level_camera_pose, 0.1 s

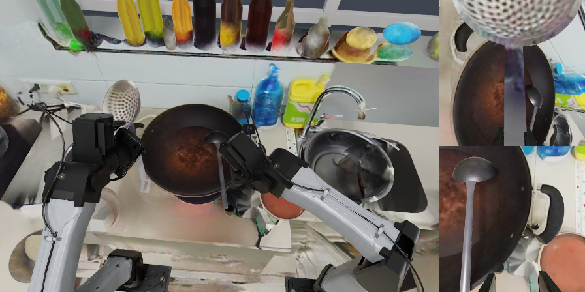R 83 644 376, -3 79 61, 100 -3 8, 39. L -207 563 393, 15 64 75, 61 -66 44, 16. Camera 905, 1 82 57, 100 -1 0
R521661344497579561600497508039 L448641348515564575561434544016

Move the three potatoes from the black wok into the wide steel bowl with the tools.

R521658344494578562600500510040 L453646348506568573568444546000
